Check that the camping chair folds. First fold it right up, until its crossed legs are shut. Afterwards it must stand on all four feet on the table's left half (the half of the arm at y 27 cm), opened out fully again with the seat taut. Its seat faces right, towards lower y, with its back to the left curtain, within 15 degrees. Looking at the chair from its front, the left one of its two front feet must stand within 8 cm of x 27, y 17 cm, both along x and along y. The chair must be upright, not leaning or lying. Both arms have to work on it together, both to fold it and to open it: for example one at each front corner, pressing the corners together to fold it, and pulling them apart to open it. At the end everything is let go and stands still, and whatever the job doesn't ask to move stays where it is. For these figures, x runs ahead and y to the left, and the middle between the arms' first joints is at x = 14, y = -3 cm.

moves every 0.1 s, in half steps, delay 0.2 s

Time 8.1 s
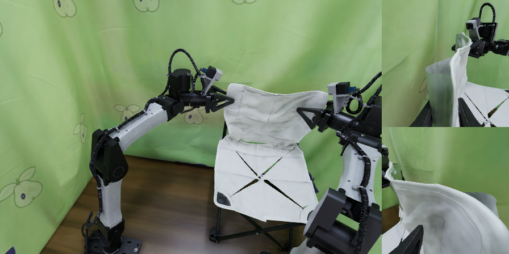C537 R592589397437499577577501563055 L536590408600500497497496400030

R425494465498456502488 L522504465500510500500
R437494465498464502488 L520506467500510500500
R444494467498468502488 L521506471500508500500
R448494470498472502488 L519506474500508500500
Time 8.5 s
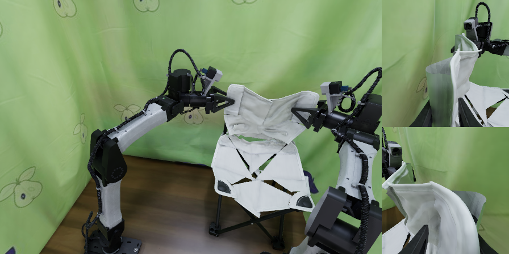C537 R588589396430499571571501570044 L537590407600500495495496400030

R452492474498476502488 L517504478
R457492477498478502488 L514506482
R457492477498478502494 L514504482
R457492477498478502494 L514506482
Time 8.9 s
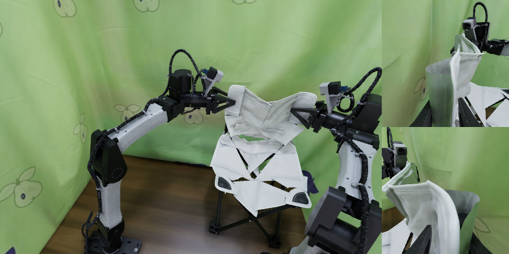C537 R586589396428499569569501572039 L537590406600500494494496400030

R457492477498478502494 L514504482
R457492477498478502504 L514504482
R457492477498478502500 L514504482
R457492477498478502500 L514504482
R457492477498478502500 L514504482
R457492477498478502500 L514504482
R457492477498478502500 L514504482
R500500500500500500500 L500500500500500500500
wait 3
R494500499
R490500499
R474500501500492500500 L501500494
R458500501500488500500 L503500492
R432498502500482500500 L503502488500504500500
R408498503498476500500 L504502481
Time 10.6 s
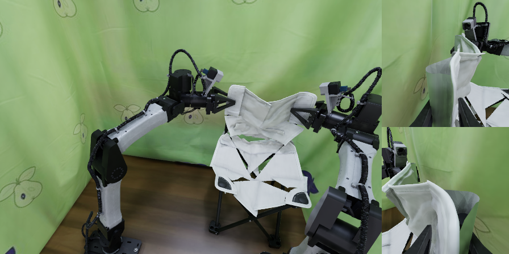C537 R586589396428499569569501572039 L537590406600500494494496400030

R391498499498470502500 L503502477500506500500
R387498496498468502500 L505502473500508500500
R388498492500468502500 L506502469500510500500
R390498489500468502500 L508504467502512500500
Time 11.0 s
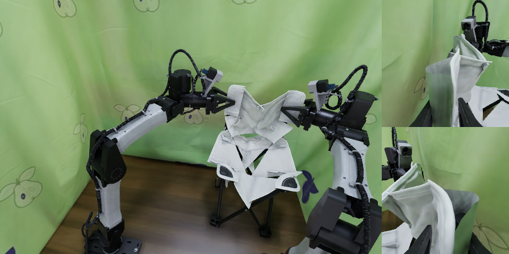C537 R575589398422499563563501578038 L537590406600500495495496400030

R392498489500468502504 L510504465502512500500
R390498487500466502500 L512504462502512500500
R379498485498462502500 L515504460502514498500
R369498482496458502500 L519504455502516498500
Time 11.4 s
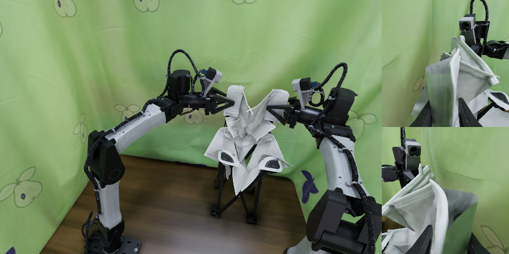C537 R564589399418499557557500582038 L536590405600500495495495400030

R366500478492454503500 L522504453502518498500
R364502474491452505504 L528504450504520498500
R371504467487452506500 L532506448504520498500
R375504463485454506504 L535506443504522498500
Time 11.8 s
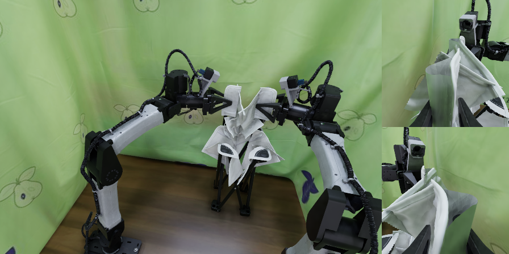C537 R556588402415498553553495585043 L534590405600501497497495400030

R388506461483456506500 L536506445504522498500
R398508460481460506504 L538506445504522498500
R408508459481462506500 L540506447504520498500
R415508460479464507504 L540504447504520498500
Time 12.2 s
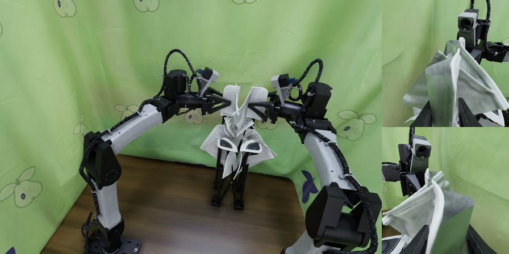C537 R550588403413498549549493587046 L533590405600501496496494400030

R419508462479464507500 L540506449504520498500
R423508461479466507500 L540506449504520498500
R425508461479466507500 L540504451504518498500
R429510460479468507500 L540506451504518498500
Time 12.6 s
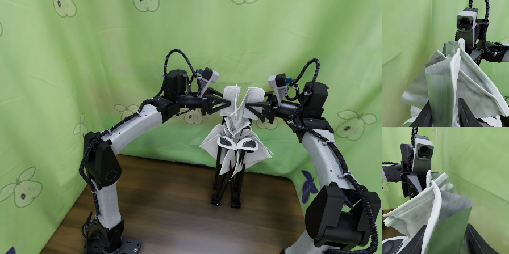C537 R548587403412498547547492588048 L533590404600501495495494400030

R429510460479468507517 L540506451503518496500
R429510460479468507517 L540504451503518496500
R433510462479468507512 L537504455503518496500
R454510471482476504500 L525504473504512498500
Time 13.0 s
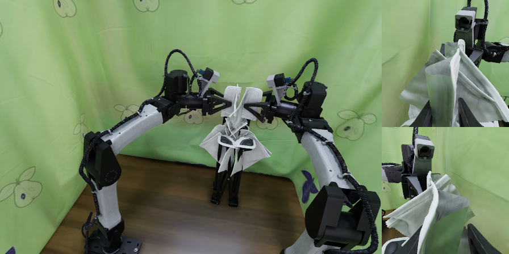C537 R544587401410498543543495590063 L536590401600501492492495400030

R458510473484478504500 L523504477502512498500
R458510473486478504500 L523504477502512498500
R470510469486478504500 L511504478502512498500
R482510468488478503500 L500504482502512498500
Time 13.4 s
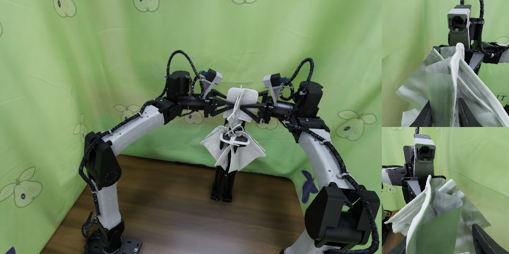C537 R544588401410498543543497590063 L536590401600501492492495400030

R482510468488478503500 L500504482502512498500
R480510468488478503500 L502504482502510498500
R480510470488480503500 L502504484502510498500
R480510472488480503500 L502506486502510498500
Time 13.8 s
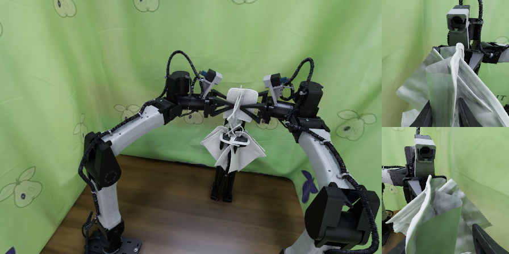C537 R543588400409498542542497591064 L536590400600500491491496400030

R482510472488480503500 L502506486500510498500
R483510474490482503500 L502506486500510498500
R483510474490482501500 L502506486500510500500
R483510476492482501500 L502506486500510500500
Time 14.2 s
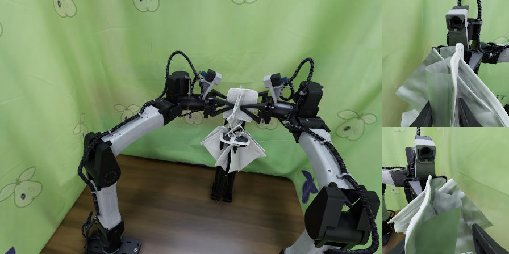C537 R543588400409498541541499591064 L536590400600500491491496400030

R483510476492482501500 L503506488500508500500
R483510476492484501500 L503506488500508500500
R483510476492484501500 L503506488500508500500
R483510476492484501500 L503506488500508500500
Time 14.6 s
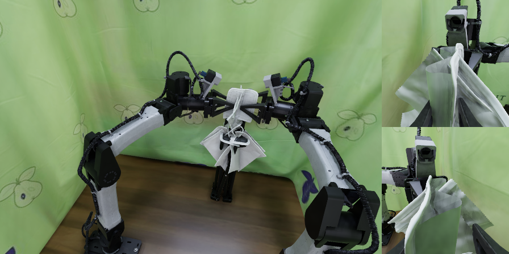C537 R543588400409498541541499591064 L536590400600500491491496401030

R483510476492484501500 L503506488500508500500
R483510476492484501500 L503506488500508500500
R483510476492484501500 L503506488500508500500
R483510476492484501500 L503506488500508500500
R483510478492484501500 L503506488500508500500
R489510475492484501500 L503506488500508500500
R495510472492484501500 L503506488500508500500
R519510457498490498500 L503506488500508500500
R545510442505496495500 L503506490500508500500
R562516414526516483500 L501506492500506500500
R571520393545538470500 L496506502
R553522389561554456500 L495506509
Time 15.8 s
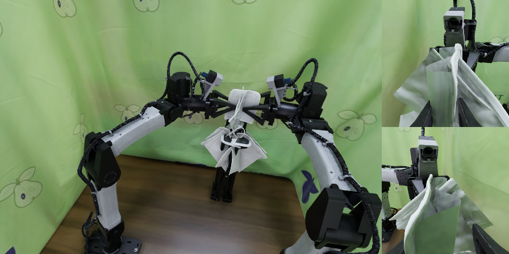C537 R548588395408499540540494591064 L537589397599498486486499401029

R541518404574566443500 L495506509
R530530434574574432500 L495506507
R531546460568582427500 L497506504
R528562482559586422500 L498506502
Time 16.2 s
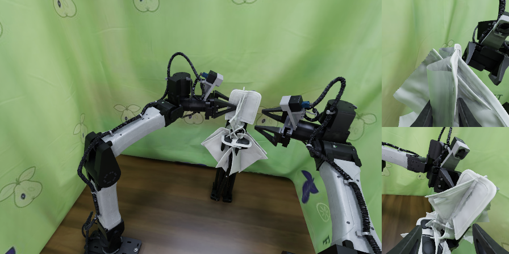C537 R551588371421500561553451569064 L537590398599498487487498401029

R525568491552590417500 L500504498
R527576505547596410500 L502504498
R534580518545604406500 L502504498
R537590538540608402500 L502504498
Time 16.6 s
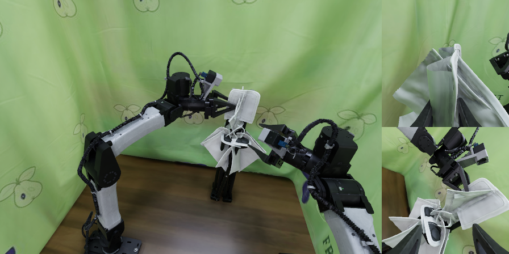C537 R544594362435502576546422542064 L536590398599498487487498401029

R532602544540612396500 L502504498
R531588542539606405500 L502504498
R533566542542598412500 L500504498
R543534539540586435500 L500504498
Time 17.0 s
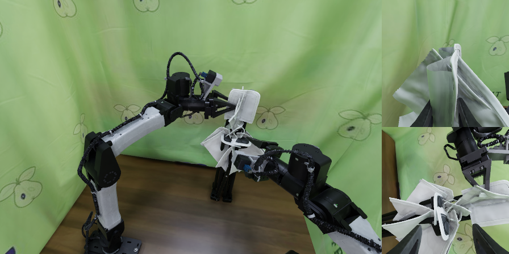C537 R539608364454513588524407527064 L536590398599498487487498401029

R553510536535574455500 L502504498
R566480528528560478500 L502504498
R567456522524546499500 L502504498
R558454513521536507500 L502504498
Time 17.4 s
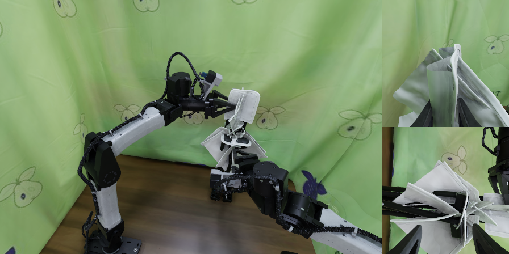C537 R536619367478515596495401514064 L536590398599498487487498401029

R546462511517528508500 L502504498
R541468509515524508500 L500504498
R537472508513520506500 L500504498
R531478506511518507500 L502504498
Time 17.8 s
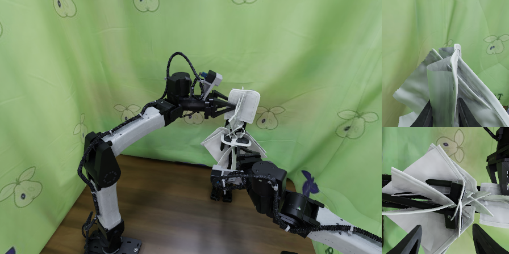C537 R540616368485510598496401509064 L536590398599498487487498401029

R525484503507514505500 L502504498
R516490502505508505500 L502504498
R510494501 L502504498
R504498501 L500504498
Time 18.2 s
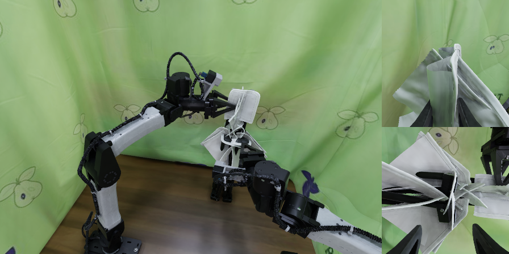C537 R543613369492505600499400505064 L536590398599498487487498401029

L502504498
R496504500 L502504498
R494504499 L502504498
R494504499 L500504498
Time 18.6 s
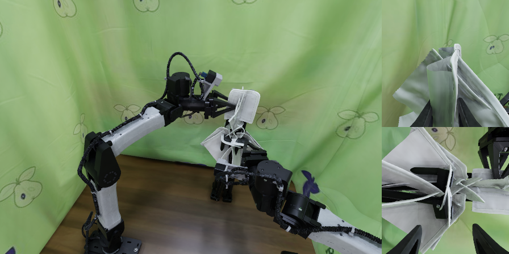C537 R544612369493504600501400504064 L536590398599498487487498401029

R496504500 L500504498
R496504500 L502504498
R496504500 L502504498
R496504500 L502504498
R496504500 L500504498
R501506510 L502504498
R507508521 L502504498
R509510539 L502504498
R502508552
R492502553502494500500 L500504498
R482500551502492500500 L500504498
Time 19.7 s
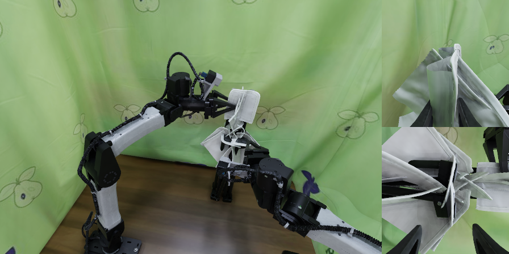C537 R549614373496505600501400505064 L536590398599498487487498401029

R480494535504490501500 L502504498
R485488522504492501500 L502504498
R489478509506494503495 L502504498
R491478507506496503495 L502504498
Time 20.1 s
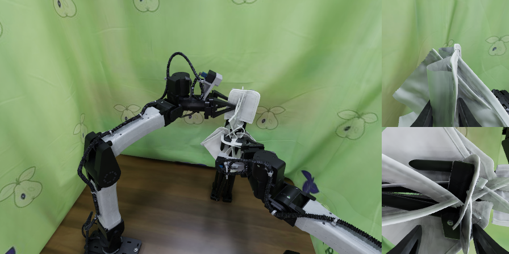C537 R547617380495508600498400508064 L536590398599498487487498401029

R493480507506496503490
R495480507506498503491
R495480505506498503494
R495482505506498503500
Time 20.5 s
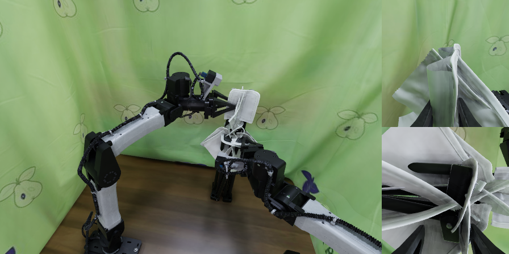C537 R547617380493508599499400508052 L536590398599498487487498401029

R495484505
R496486502
R498488502
R500490500502500502495
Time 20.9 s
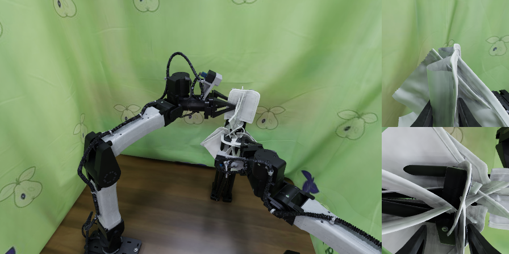C537 R546616381493506600499400506051 L536590398599498487487498401029

R502490500502500502495
R502490500502500502490
R502492500500500500490
R500494498500500500490
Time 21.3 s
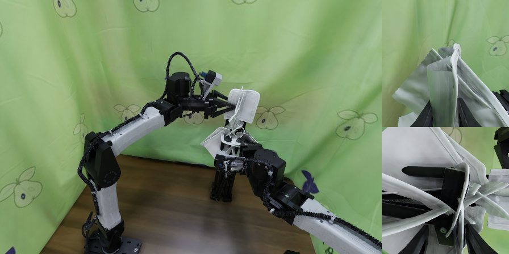C537 R546615381492505600500400505044 L536590398599498487487498401029

R500496498500500500490
R500504500498500498490
R500500498500500500490
R500498498500500500490
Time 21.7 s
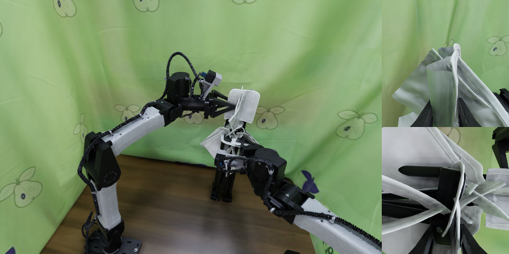C537 R546615381492505600500400505032 L536590398599498487487498401029

R500498498500500500495
R502500500500502500495
R502500500500502500495
R502500500500502500505
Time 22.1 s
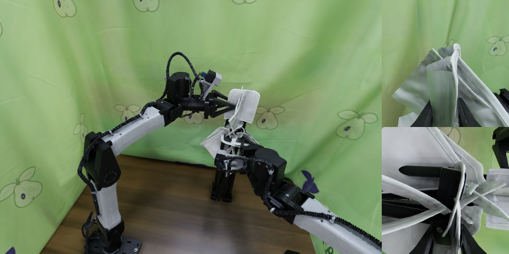C537 R546615381492505600500400505031 L536590398599498487487498401029

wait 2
R502484500500500500490 L500488500498502502490
R502468500 L500474500
R502450500 L500454498498506502490
R502432498 L500436496502508498490
R500422496507498505490 L495424491505510493490
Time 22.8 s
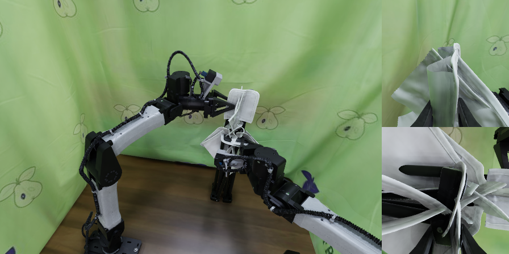C537 R546615382494509599497400509031 L536590399599502486486494401028

R494414497511496509490 L490414485509510489490
R480412500516486514490 L472410481514502486490
R466412504520478516490 L455404477520496481490
R439412512522464517490 L422404475524482479490
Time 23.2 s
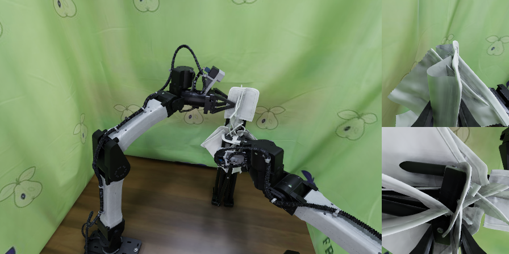C537 R547614382495516599493402516031 L536591402598507482483485403027

R413414517525452519490 L392404473526468479490
R380414525523436523490 L355404471528450480490
R359420531522426532490 L340404473530438480490
R340422540520420534490 L328404475532432482490
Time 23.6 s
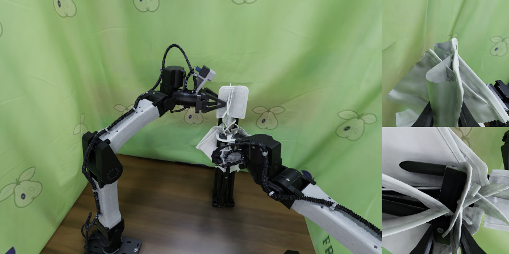C537 R538612385480519596485402516031 L523591402599508494495484401027

R330422541519420536490 L325402473536430483490
R333424539516422534490 L327402469540432485490
R343424531516424534490 L330400462543436487490
R361426529516428534490 L335398456547440490490
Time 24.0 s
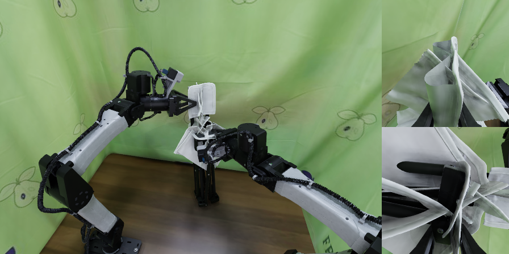C537 R512613393444519580483402512031 L491591404593511536538482409027

R377428529516432532490 L339398453550444494490
R395434535516438530490 L343398451552446498490
R411438543516444528490 L345398449555448501490
R426446555515454524490 L347400450557448505490
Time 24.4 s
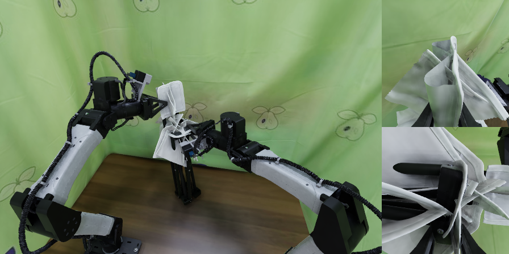C537 R492612398420516558486401507030 L468591402580513559560480423027

R440456566513462523490 L351400450560450511490
R451470579510470519490 L362400446563454519490
R459482590508476517490 L370400445561458525490
R468498597504484516490 L387400445562462533490
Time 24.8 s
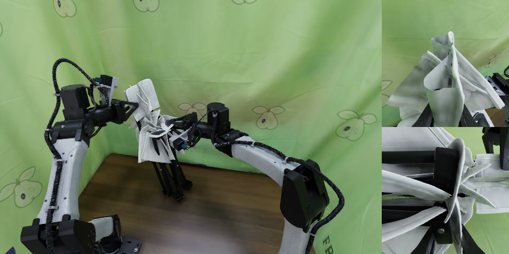C537 R476610404406508534491400500029 L442593399562511577577475441027

R474514600501492512490 L399400448561468539490
R484528597497498510490 L418404452556474544490
R489540594495504507490 L430408456552478546490
R498548585493508505490 L449412462546482549490
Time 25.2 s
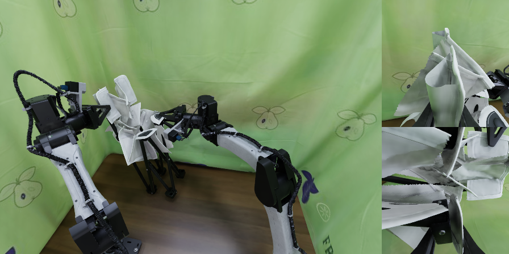C537 R466609413402501521498400493029 L421592395547504588586475455026

R505554576490512501490 L460416467542486549490
R510558567488514499490 L476420471536490548490
R512558561488514499490 L487422475534492548490
R513558555486514498490 L501424478532492548490
